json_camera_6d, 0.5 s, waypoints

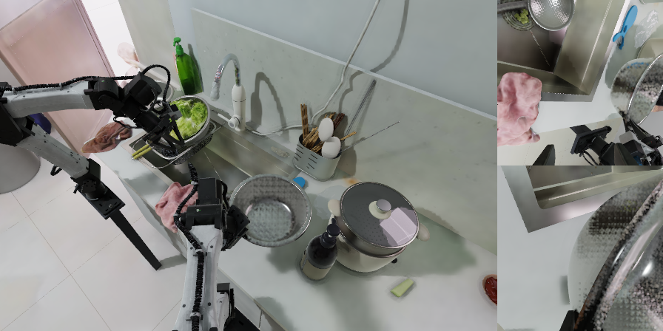R -17 182 735, 41 29 86, 66 -75 -5, 11. L -227 -65 832, 65 61 46, 72 -30 -63, 45. Camera 812, -1 -63 -77
{"right": {"position": [-0.017, 0.182, 0.735], "rotation": [-0.635, -0.588, 0.501, 0.655, -0.754, -0.055], "gripper": 0.011}, "left": {"position": [-0.227, -0.065, 0.832], "rotation": [0.249, -0.736, 0.629, 0.719, -0.295, -0.630], "gripper": 0.045}}

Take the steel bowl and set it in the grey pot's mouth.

{"right": {"position": [-0.015, 0.171, 0.729], "rotation": [-0.628, -0.599, 0.496, 0.650, -0.754, -0.088], "gripper": 0.000}, "left": {"position": [-0.232, -0.069, 0.826], "rotation": [0.228, -0.747, 0.625, 0.718, -0.304, -0.626], "gripper": 0.046}}
